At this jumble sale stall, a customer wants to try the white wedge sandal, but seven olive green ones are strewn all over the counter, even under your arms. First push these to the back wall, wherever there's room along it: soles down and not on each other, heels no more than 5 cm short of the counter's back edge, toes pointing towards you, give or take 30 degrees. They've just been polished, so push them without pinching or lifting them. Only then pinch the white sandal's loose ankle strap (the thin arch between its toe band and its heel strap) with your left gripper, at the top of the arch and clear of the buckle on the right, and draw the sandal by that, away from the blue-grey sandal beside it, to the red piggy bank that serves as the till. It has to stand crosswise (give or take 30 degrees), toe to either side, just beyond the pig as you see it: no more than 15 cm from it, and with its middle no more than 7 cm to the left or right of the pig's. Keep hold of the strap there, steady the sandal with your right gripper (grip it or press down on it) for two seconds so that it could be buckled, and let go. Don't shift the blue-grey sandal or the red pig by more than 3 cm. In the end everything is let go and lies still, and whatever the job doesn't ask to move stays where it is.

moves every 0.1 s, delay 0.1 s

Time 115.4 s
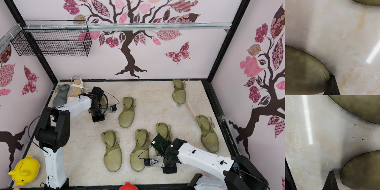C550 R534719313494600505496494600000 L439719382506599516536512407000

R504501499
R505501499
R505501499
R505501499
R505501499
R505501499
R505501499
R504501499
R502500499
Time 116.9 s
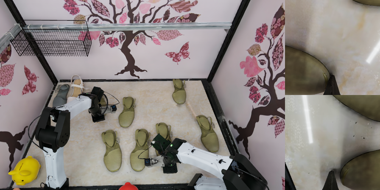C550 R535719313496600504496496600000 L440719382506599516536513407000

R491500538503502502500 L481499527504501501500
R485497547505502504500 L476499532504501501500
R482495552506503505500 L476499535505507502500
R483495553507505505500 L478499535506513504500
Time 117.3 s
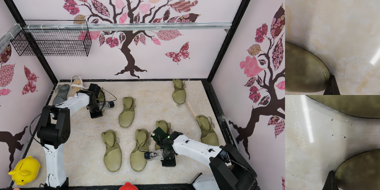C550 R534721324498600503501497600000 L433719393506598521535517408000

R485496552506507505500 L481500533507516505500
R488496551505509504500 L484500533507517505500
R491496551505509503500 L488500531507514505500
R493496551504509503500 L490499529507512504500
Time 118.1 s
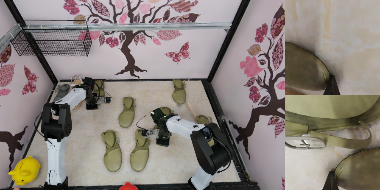C550 R531720346496600509516492598000 L427719406505596529516528405000

R496498505 L497466494506500500500
R496498505 L497466493506500499500
R496498505 L497471492505500499500
R496498505 L498476493504500500500
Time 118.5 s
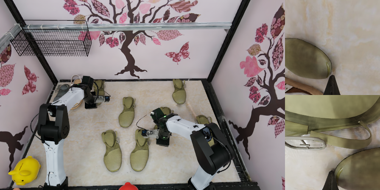C550 R531720347496600509516492598000 L427713405506594532515531406000

R496498504 L498479493503500500500
R497499503 L498480493
R498500501 L498480492503499500500
L498479491503499499500
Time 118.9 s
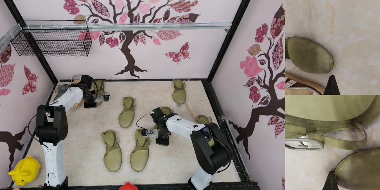C550 R531720347495599509516492598000 L427710405506594534515533407000

L498481491
L498483493
L498486494
L498488494
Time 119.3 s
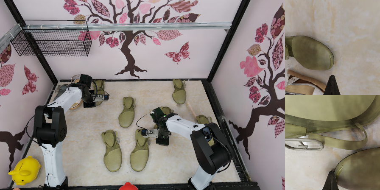C550 R531720347495599509516492598000 L427708404506593535515534407000

L498489494
L498489494
L498489494
L498488495
L498488495
L498488496
L498491496
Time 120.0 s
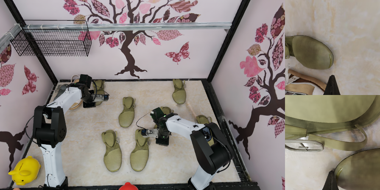C550 R530720347495599509516492598000 L427707403506593536515535407000

L498493496
L498493496
L499493496
L499492496
L498493497
L499492497
L498492497
L499492497
L498492497
L498492497
R497499497500505500500 L509492487499501499500
R495499495500509501500 L520493478498501499500
R494499496500512501500 L529493469496502498500
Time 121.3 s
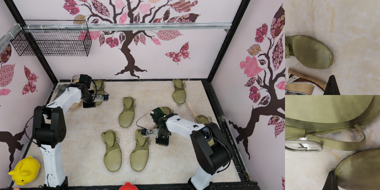C550 R530720347495599509519492598000 L427707402506593535515534407000

R492499498500512501500 L537492465496503498500
R493499499499511501500 L535492466496502498500
R495499500500508500500 L532494465496502498500
R498500499499505500500 L530495466496501498500
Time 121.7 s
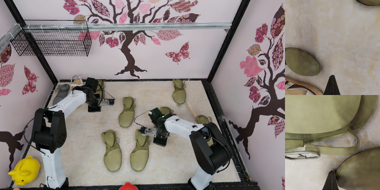C550 R528719347494599510530492595000 L438706393509595531511530405000

R500501497 L531496464496502498500
R500501497 L523496473497501498500
R504501504500499499500 L523495473498501498500
R508500511 L525496472498501498500
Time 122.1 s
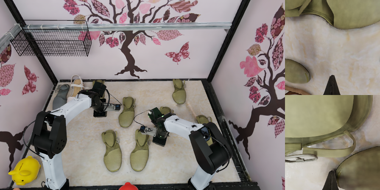C550 R528719348494599510533492594000 L449706384511595528507527404000

R511500517500497498500 L529496466497502498500
R510500514500497498500 L524495474498502498500
R512500514500495498500 L524495474498502498500
R515501515500494498500 L524496472498502498500
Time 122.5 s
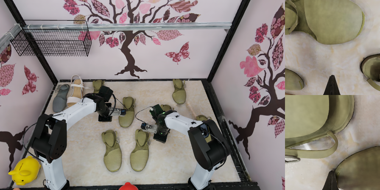C550 R529719352494599511533492594000 L457706377513596525503525403000

R517501521500494497500 L528497466497503499500
R514501516500494498500 L524496472498503499500
R512500516501492497500 L524496473498503499500
R513500516501490497500 L523497471498502499500
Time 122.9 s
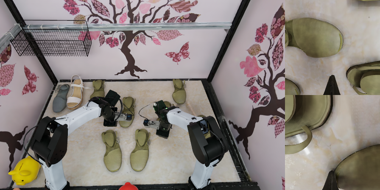C550 R533719359494599512530490595000 L466706369516596523498524403000

R515500522501489497500 L526498467497503499500
R513501516501491497500 L520497473498502499500
R515501519501489497500 L517508478496500500500
R514501522501487497500 L512518483494498502500
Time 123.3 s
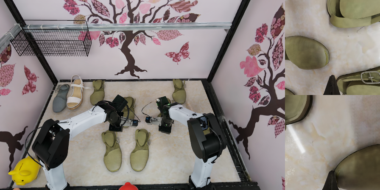C550 R536719365494599513523488597000 L474706362518596520493522403000

R514501523501488497500 L509520486494498502500
R513501521501489497500 L506526492493498503500
R510501516501489497500 L503525498494497503500
R508501515500489497500 L500523503495496503500
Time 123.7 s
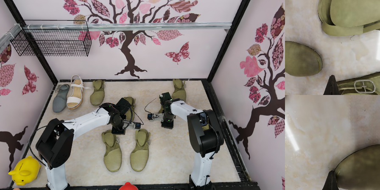C550 R539719373494599515514486598000 L476710359516597516494518402000

R508501513500491497500 L502517506497496502500
R508502510499492497500 L503511507498497500500
R507502503499494498500 L503506506
R506502499499496498500 L501506507
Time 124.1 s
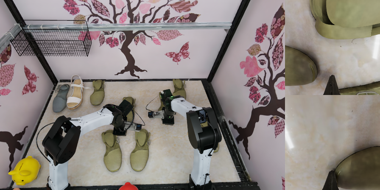C550 R540719379494598517507484598000 L477716359513598513496514401000

R505502497498497498500 L501507507499497500500
R504502496498498498500 L501509509498497501500
R504502496 L501510509498497501500
R504502497 L500510508498498501500
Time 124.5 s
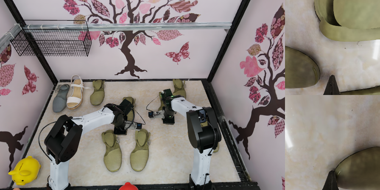C550 R540719379494598517505484599000 L477717361513598513497514401000

R504502497 L498507504
R504502497 L498505502
R504502497 L499504501
R504502497 L499504501
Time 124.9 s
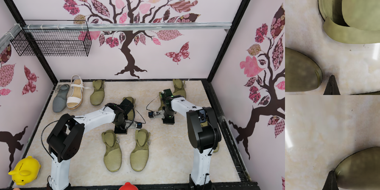C550 R540719379494598517504484599000 L477718363512598513498513401000

R504502497 L499504501
R504502497 L499504500
R503501498 L499504501
R503501498 L499504500
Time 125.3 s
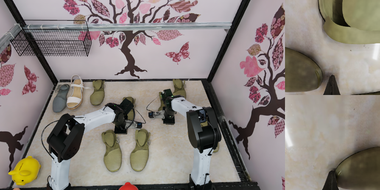C550 R541719379494599516503484599000 L477718363512598513498513401000

R503501498 L499503500
R503501498 L499503500
R502501498 L499503500
R502501498 L499503500
R502501498 L499503500
R502501498 L499502500
R502501498
R502501499
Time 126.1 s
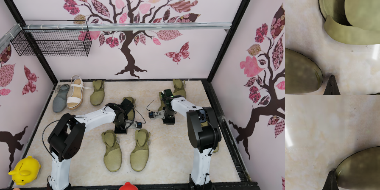C550 R541719379495599516503484599000 L477719363512598512498513401000

R502501499
L500501498
L500501498
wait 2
R503500512501500500500 L500503499
R506500526503500500500 L500506499
R508499539505499500500 L500505511501501500500
